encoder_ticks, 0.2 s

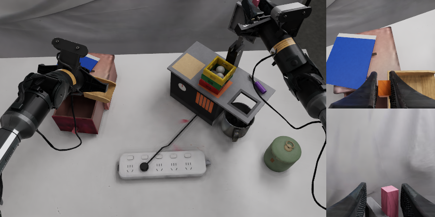R joints -15 109 -83 -34 -32 41, 575 -217 374, 94 33 12, 35 -93 -15, 38. L joints -12 101 -79 9 29 0, 480 203 234, 71 -9 -69, -26 -95 -15, 14. Camera 8 6 847, 51 -1 -86, -2 -100 0
1876,3287,1103,1657,1684,2514,38,1914,3194,1150,2149,2376,2048,14

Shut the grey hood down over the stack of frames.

1897,3249,1138,1665,1708,2420,36,1988,3188,1193,2024,2343,2145,0
